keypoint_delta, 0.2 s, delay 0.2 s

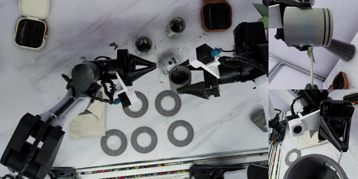R 135 612 58, -91 40 -12, 3 36 93, 57. L 61 658 96, 99 -16 5, 16 90 -40, 2. Camera 865, 2 100 5, 100 -2 0

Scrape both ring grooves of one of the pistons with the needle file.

R500498499497504536494477460 L504508501499498501501506498
